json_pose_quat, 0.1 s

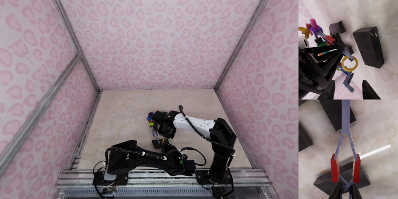R 234 -37 75, 10 0 -100, -45 -89 -4, 15. L 150 -23 113, 82 9 -56, -56 32 -76, 42. Camera -133 67 872, 66 0 -75, -1 -100 -1
{"right": {"position": [0.234, -0.037, 0.075], "rotation": [0.011, -0.972, 0.231, -0.048], "gripper": 0.015}, "left": {"position": [0.150, -0.023, 0.113], "rotation": [0.403, -0.531, 0.707, -0.236], "gripper": 0.042}}

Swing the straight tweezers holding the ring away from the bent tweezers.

{"right": {"position": [0.229, -0.042, 0.077], "rotation": [0.005, -0.975, 0.221, -0.040], "gripper": 0.013}, "left": {"rotation": [0.404, -0.531, 0.707, -0.235], "gripper": 0.041}}
